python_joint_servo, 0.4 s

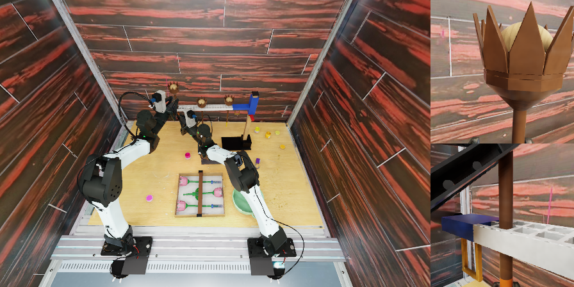R joints 35 143 109 52 -11 3, 549 126 260, 65 70 29, 73 -68 0, 8. L joints -13 109 77 47 14 -4, 551 139 358, 86 -44 26, -45 -89 0, 30. Camera -112 -47 859, 63 -2 -78, 0 -100 2
right.servo_j([0.615, 2.492, 1.899, 0.904, -0.189, 0.055])
right.gripper.move(0.008)
left.servo_j([-0.222, 1.896, 1.350, 0.818, 0.238, -0.071])
left.gripper.move(0.030)

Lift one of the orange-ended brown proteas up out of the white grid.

right.servo_j([0.615, 2.493, 1.899, 0.906, -0.189, 0.055])
right.gripper.move(0.004)
left.servo_j([-0.230, 1.902, 1.348, 0.819, 0.234, -0.070])
